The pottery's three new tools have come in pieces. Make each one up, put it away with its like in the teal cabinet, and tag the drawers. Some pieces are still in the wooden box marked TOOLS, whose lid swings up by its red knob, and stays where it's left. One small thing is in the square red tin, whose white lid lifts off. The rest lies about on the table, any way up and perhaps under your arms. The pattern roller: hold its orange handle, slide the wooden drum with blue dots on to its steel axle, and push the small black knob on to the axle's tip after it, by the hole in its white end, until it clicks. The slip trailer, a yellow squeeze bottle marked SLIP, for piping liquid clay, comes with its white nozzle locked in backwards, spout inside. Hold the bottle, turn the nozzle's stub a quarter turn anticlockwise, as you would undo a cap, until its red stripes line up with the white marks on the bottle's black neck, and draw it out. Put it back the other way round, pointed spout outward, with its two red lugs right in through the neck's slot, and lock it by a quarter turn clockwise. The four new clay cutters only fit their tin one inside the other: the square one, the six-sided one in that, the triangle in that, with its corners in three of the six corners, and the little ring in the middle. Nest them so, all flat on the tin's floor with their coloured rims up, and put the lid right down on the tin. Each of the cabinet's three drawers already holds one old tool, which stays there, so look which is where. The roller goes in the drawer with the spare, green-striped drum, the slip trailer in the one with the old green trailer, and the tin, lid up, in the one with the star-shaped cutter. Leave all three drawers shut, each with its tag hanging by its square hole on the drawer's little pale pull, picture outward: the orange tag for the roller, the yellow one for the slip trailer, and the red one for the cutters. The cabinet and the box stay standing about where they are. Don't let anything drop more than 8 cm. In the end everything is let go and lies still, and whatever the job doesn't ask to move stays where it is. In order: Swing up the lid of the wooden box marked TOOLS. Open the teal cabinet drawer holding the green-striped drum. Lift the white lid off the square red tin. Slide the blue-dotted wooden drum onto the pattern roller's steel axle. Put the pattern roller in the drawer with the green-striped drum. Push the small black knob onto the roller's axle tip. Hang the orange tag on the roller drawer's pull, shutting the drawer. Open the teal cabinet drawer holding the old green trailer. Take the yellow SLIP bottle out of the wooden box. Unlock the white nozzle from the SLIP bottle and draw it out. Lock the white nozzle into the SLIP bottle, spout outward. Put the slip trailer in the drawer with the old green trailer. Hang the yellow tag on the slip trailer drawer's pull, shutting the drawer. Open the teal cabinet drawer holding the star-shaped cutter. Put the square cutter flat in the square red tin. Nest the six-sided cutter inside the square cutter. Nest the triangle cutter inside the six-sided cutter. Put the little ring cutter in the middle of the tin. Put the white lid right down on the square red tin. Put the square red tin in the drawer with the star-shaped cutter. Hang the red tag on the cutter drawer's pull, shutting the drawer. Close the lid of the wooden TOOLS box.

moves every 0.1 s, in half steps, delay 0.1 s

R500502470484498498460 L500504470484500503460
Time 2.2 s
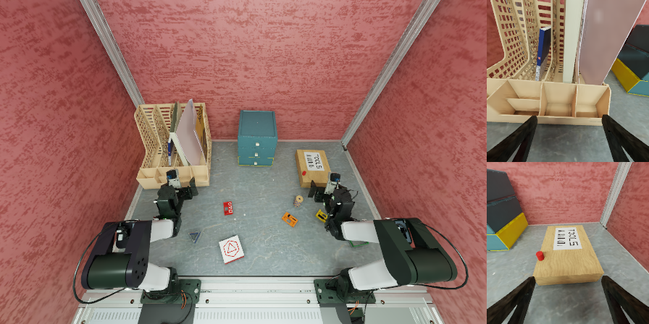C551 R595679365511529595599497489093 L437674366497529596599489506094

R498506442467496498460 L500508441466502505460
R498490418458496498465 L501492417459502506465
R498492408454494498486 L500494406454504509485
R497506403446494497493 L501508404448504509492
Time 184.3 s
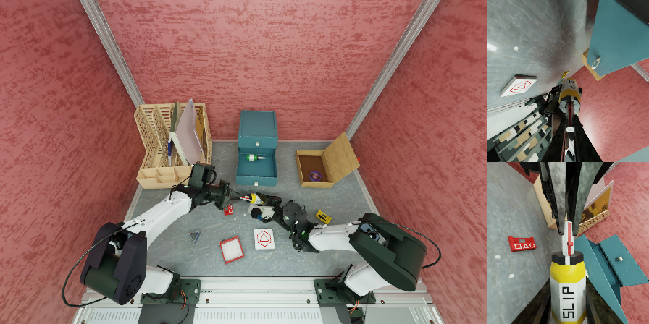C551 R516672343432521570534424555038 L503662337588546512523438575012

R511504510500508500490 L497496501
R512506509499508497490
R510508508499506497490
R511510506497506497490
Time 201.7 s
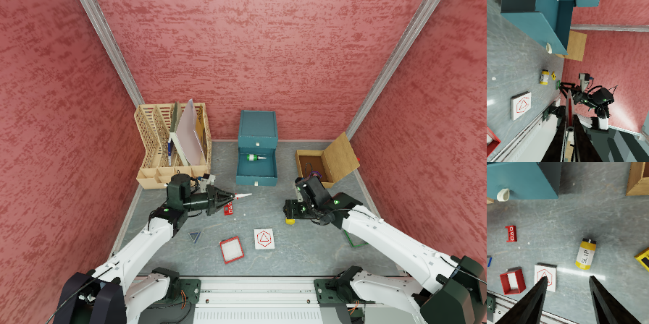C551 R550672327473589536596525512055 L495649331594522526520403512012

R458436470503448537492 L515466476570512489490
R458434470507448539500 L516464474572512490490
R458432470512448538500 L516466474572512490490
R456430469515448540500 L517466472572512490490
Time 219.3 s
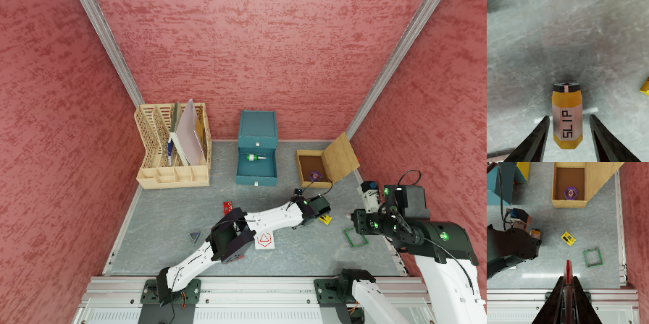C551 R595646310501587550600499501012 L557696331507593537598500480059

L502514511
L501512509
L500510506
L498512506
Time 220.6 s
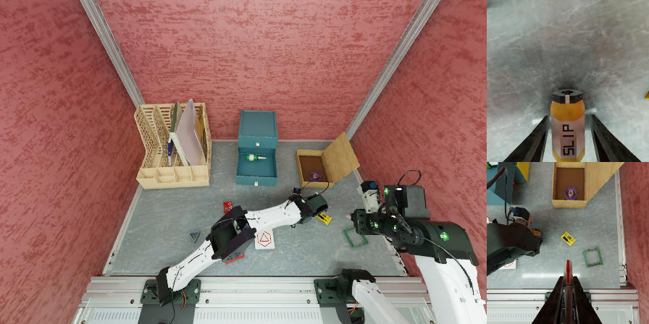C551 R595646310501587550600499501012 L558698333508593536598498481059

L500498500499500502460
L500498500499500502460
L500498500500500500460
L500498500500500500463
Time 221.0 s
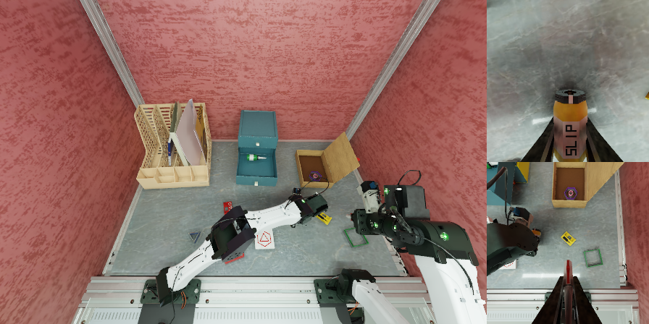C551 R595646310501587550600499501012 L557698333508593536598499481038

L500498500500500500463
L500496500500500500463
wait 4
L493470491496506505490
L485442484490512509490
L486444486493512508490
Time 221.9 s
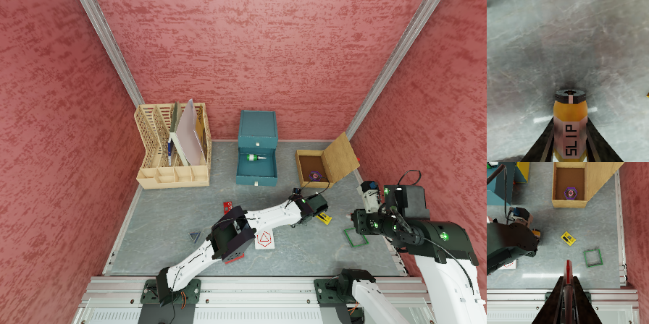C551 R595646310501587550600499501012 L557697332507594534598500480038

L490446488488524504490
L488458485482534504490
R484500503503486503490 L490452488478544501490
R466500505504472508490 L494446493479548494490
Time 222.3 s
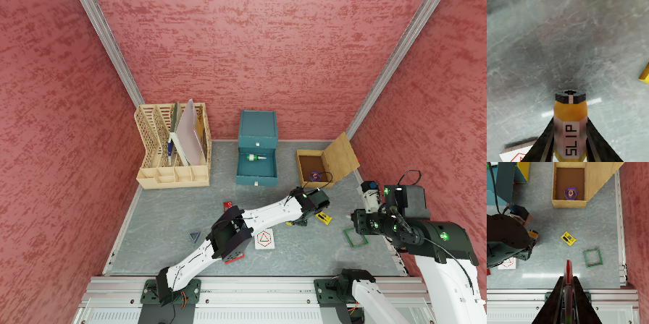C551 R595646310501587550600499501012 L556692330507596526595502468038

R451500506507458511490 L491450490477552492490
R440502506505448515490 L488450485478552490490
R436504506507446515490 L491440484480554484490
R432508505506444517490 L493432485482554480490
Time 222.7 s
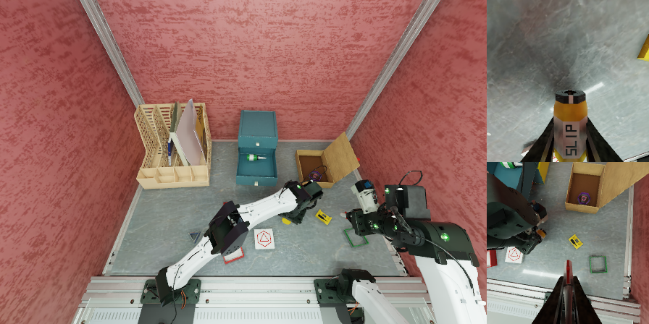C551 R590645311489585552598502518012 L553692329510599511585497448038

R433512503508444518490 L492430482483554477490
R433514503508444518490 L489434483484552475490
R433512503508444518490 L488440481484552473490
R433510503510444519490 L490442479485552471490
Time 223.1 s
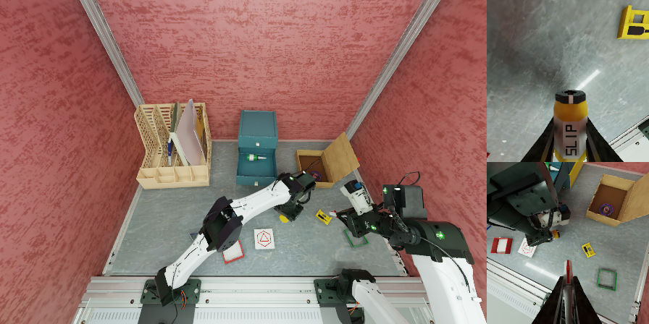C551 R582645312471581552591506541012 L551687329518598498570486430038

R433510503512446519490 L492440480488552468490
R431512502514446520490 L493440478489552466490
R429508502516446521490 L493438478490552462490
R429506502516444521490 L495436479489550460490
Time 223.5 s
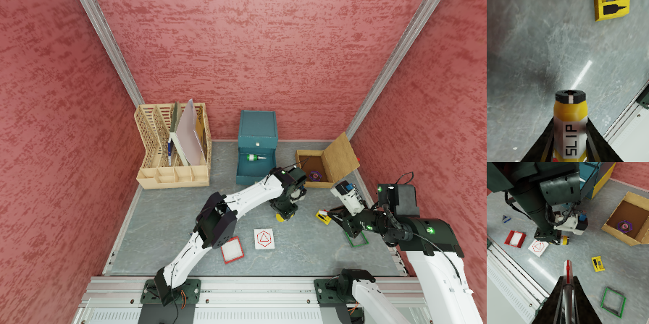C551 R574646314455575548579508561012 L548685327525596485551474418038

R431506502518446521490 L494436481492550457490
R432506501517448523490 L494436481493548455490
R432512501515452523490 L495436479494548451490
R432514501515456523490 L499432478496546447490
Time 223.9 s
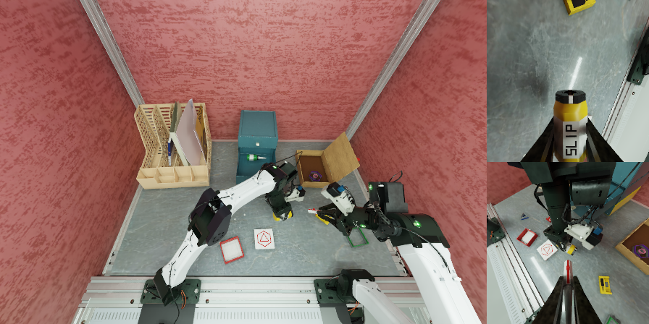C551 R566647316439567542562507578012 L544682326532591472528463411038

R430526500508464518490 L499432478499544444490
R432532499503470516490 L501432481501540445490
R448526498500480513490 L506436483503532452490
R468516499498490510490 L507436486503530450490
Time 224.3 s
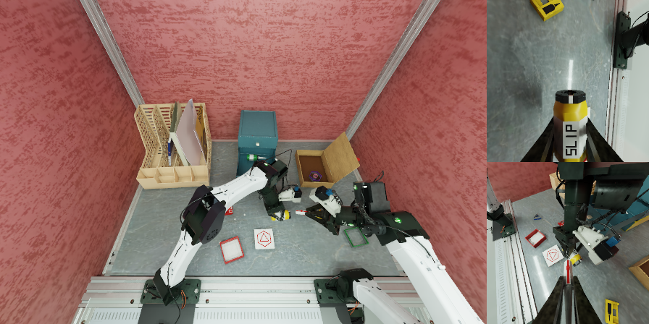C551 R556650316429561534546505588012 L541680325541583463505457410038

R482510498497496509490 L504436482503532446490
R488506493495496507490 L498436482504532444490
R490510488493496506490 L497432486505532440490
R488510485492496505490 L497432486507530439490
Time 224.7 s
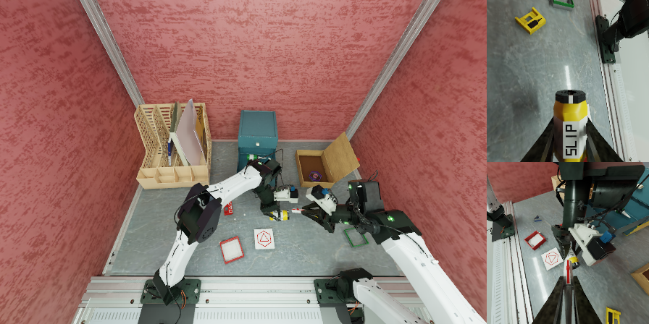C551 R555651318427559534545504589012 L539678324549576456485458411038

R488512485492496505490 L497434484507528441490
R490508486492496505490 L500438483505520451490
R495504490494496504490 L502438484506518453490
R498500495 L500438483507516451490
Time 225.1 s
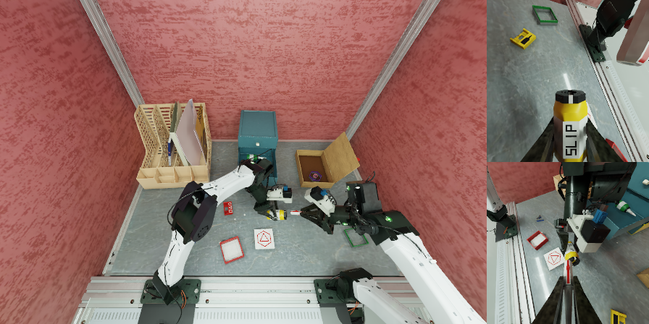C551 R553652317426559532544507589012 L537676323557567452469463412038

R499502496 L499438485506516453490
R501504498 L498440487506514455490
R503504499 L498442489505512457490
R503506499 L499446485504508465490
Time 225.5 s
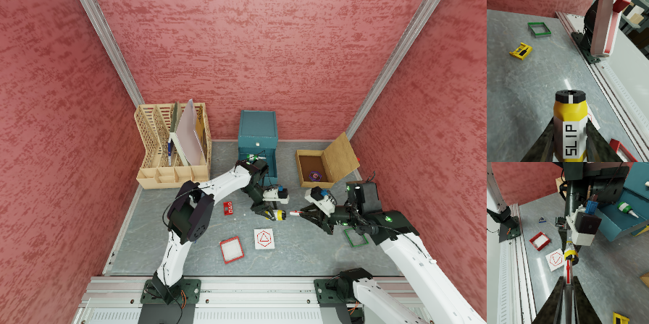C551 R553652316424558531543508590012 L535674322562560449459470414038

R503504499 L502448488502506471490
L508448490503504475490
L508448490501502479490
L505450491501500481490
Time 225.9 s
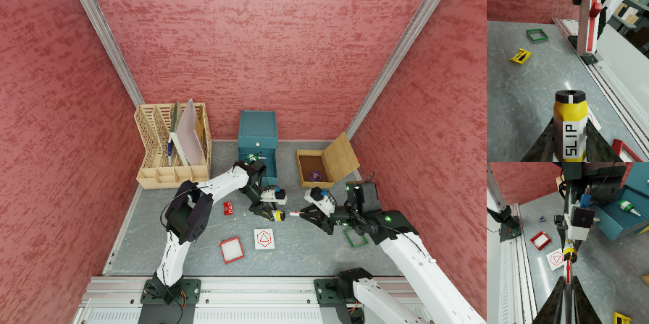C551 R553652316425558530543509590012 L535674322564557448455473415038

L505450491499500480490
L505456491500500483490
L504472495498500489490
L501492496
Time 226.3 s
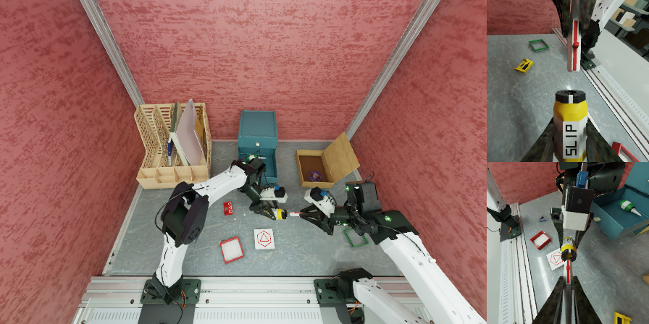C551 R553652316425559530543509590012 L535668321568553449453478414038

L501504498
L500506500
L500508500
L499508502
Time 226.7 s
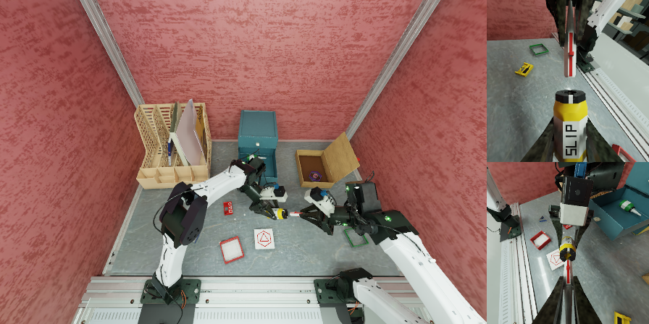C551 R553652316425559530543509590012 L536667321569551449453478415038

L499506502
L500506500
L500506500
L500506500
L500506500
L500506500
R497502503503500503490 L500506500
R494504504507498505490 L500506500
R492508505506496507490 L500506500
R489508507508496507490 L500506500
R485506505506496507490 L500506500
R485504505504498506490 L500504500
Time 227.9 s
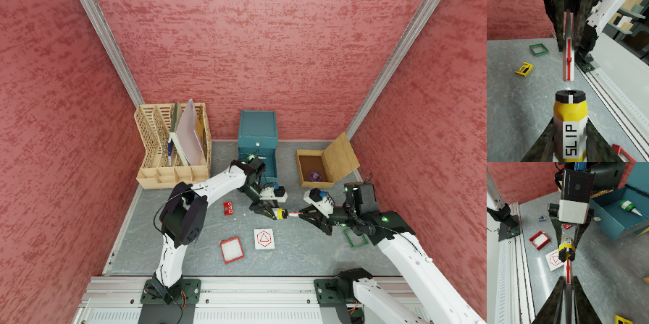C551 R553655317424558530542509590012 L536667321569551448453478415038

R486500503504498506490
R490498503
R493498502
R494498500
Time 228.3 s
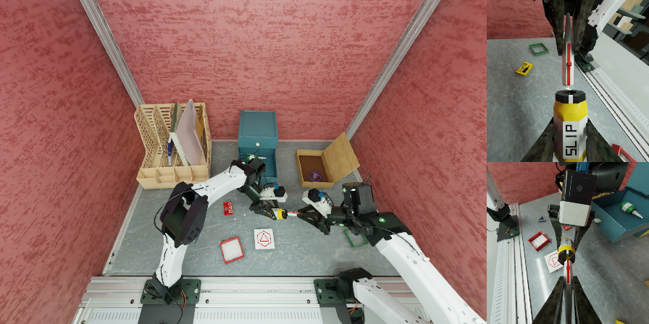C551 R551655317423556530541508591012 L536667321569551448453477415038

R494498498
R494500498
R494498498
R496498499
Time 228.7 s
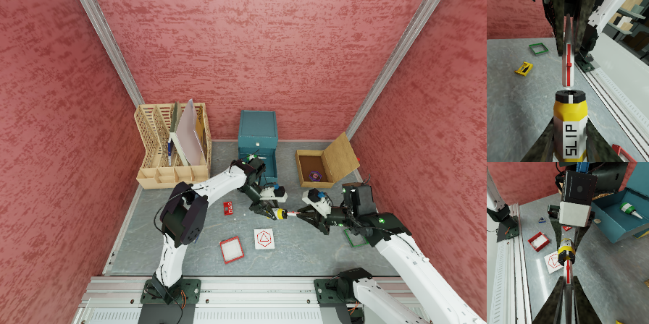C551 R551655317423556531541508591013 L536667321569551448453477415038

hold
hold
hold
hold
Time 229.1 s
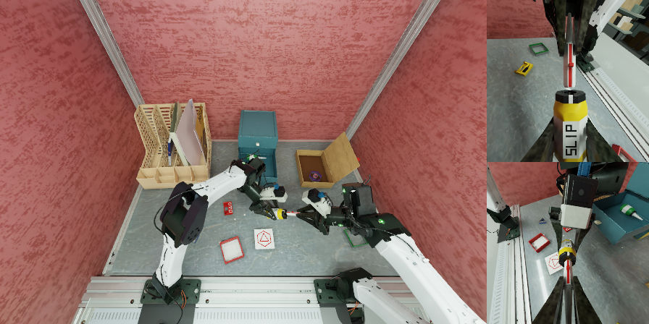C551 R551655317422555531541508591013 L536667321568552448453477415038

R500504500
R498508499499498502490
R498508499
R498504499
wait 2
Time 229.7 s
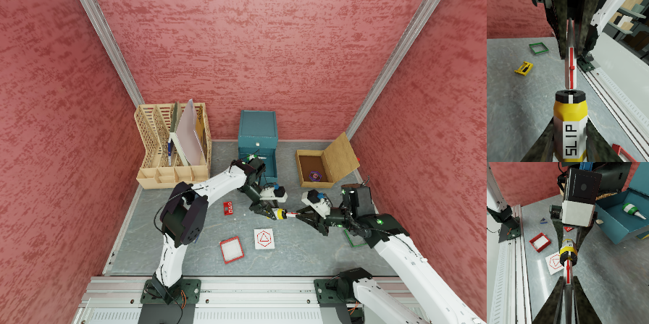C551 R550656317421554530540508591013 L536668321568552449453477415038

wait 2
R499502502
R499502504
R499504504
R497506503
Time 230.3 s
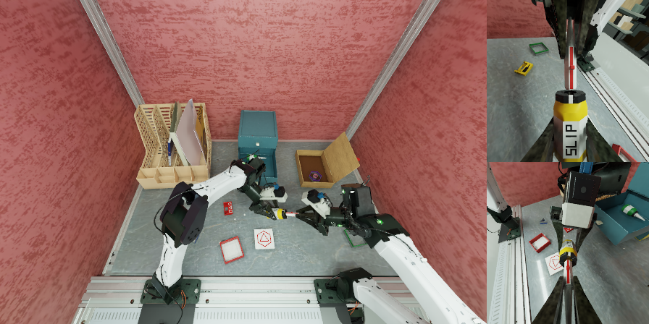C551 R550656317421554530540508591013 L536668321568552449453477415038

R495506502
R495506502
R496506505
R498508506
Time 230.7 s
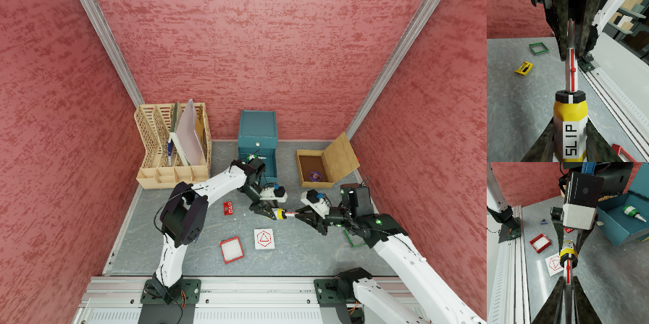C551 R549656317421553530539508592013 L536668321568552449453477415038

R496510505
R497510503
R497508503
R499506504
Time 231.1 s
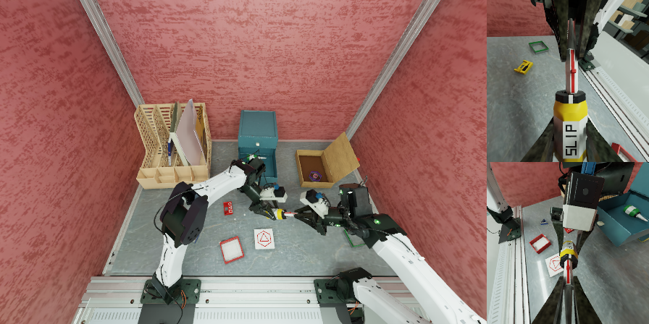C551 R549656317421553529539508592013 L535668321568553449453477415038

R501506504 L502496501
R501506503 L502496501
R501506503 L502496501
R501506503 L503496499
R501506503 L503496499
R501506503 L503496499
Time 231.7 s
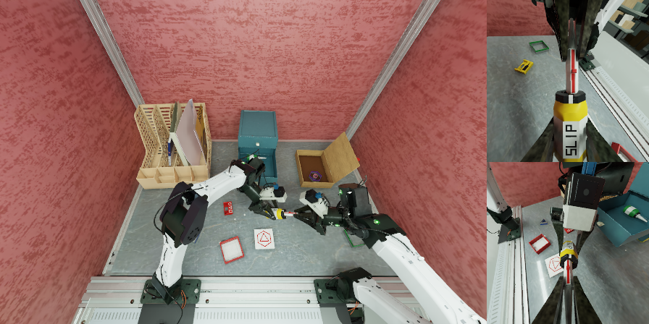C551 R549656318421553530540508592013 L535668321568553449454477414038

R502506501 L503496499
R502506501 L502496501
R503506499 L502496501
R503506499 L503496499
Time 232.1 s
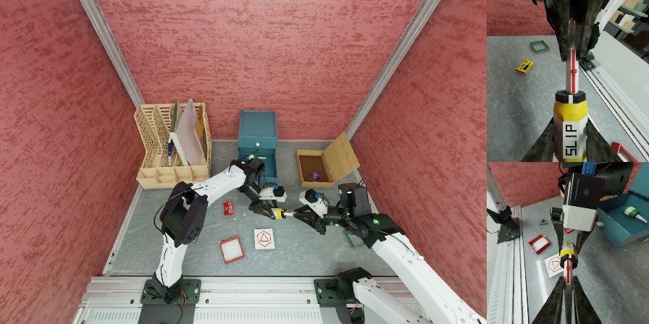C551 R549656318421553530540508591013 L535668322568553449454477414038

R503504499 L503496499
R503504499 L503494499
R501504498 L501494498
L501496498
L501496498
L501496498
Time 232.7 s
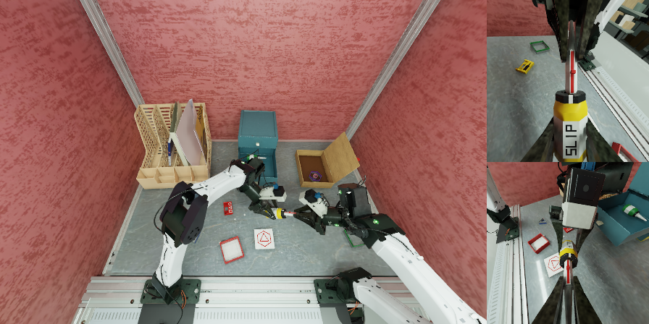C551 R549657318421554530540508591013 L535668322568552449454477414038

hold
hold
R494500504502500501490
R490502511
R484506513
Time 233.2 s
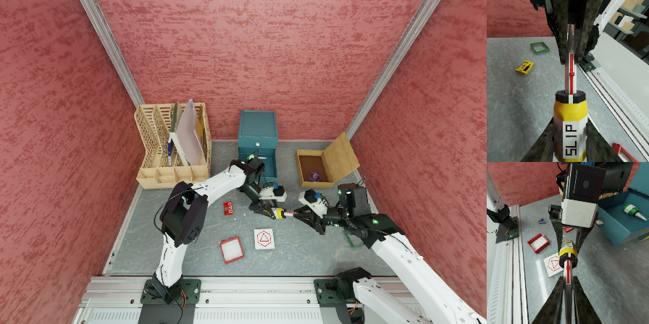C551 R548657318422554530540508591013 L535668322569552449454477414038

R483508513
R483508513
R485508512
R490506511
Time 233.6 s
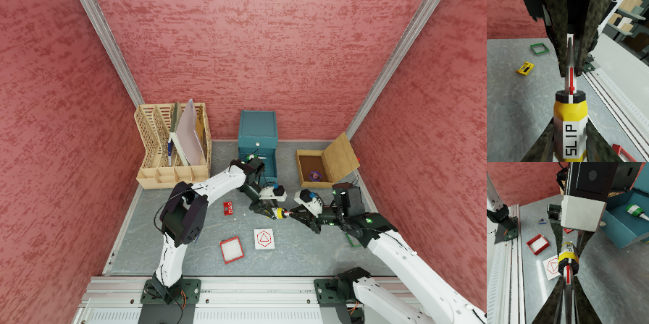C551 R546659319421554529539508592013 L535667321569551449453477415038

R491508507
R489510507500500500490
R488510504
R490506505 L503494499
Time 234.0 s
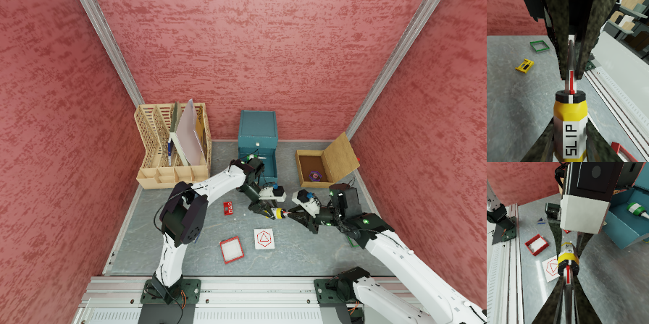C551 R544660320422555530540508591013 L534668322568553449454476414038

R492500504 L504494499
R492500504496500505490 L507492498
R492498504491504507490 L507492498
R493498502486506508490 L507492498
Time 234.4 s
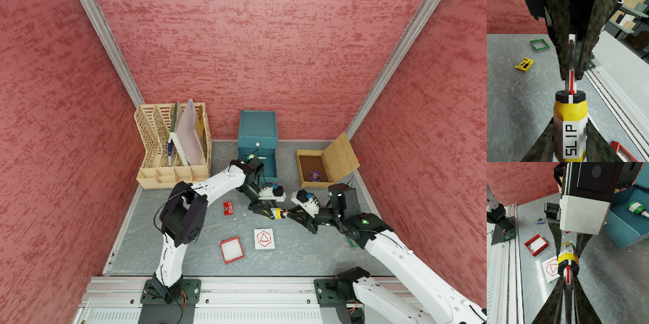C551 R544661320422555530541509591013 L534669322568553449455476414038

R493498502484508509490 L507492498
R493498502481510510490 L507492498
R493498502481510510490 L507492498
R493498502481510510490 L505492498
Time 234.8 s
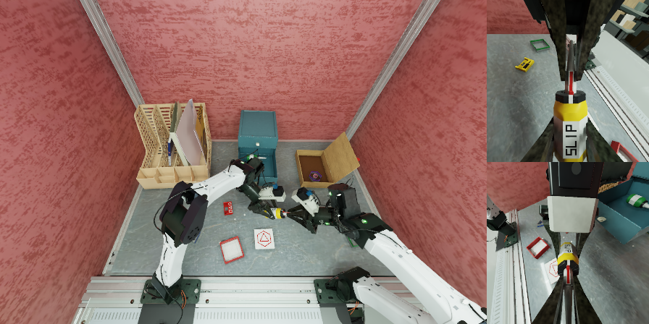C551 R544661320422555530546517587013 L535668322568553449454477414038

R496498501481512510490 L501496498
R497498501486508508490 L497496501
R497498501492504505490 L497496501
R497500501499498502490 L497496501
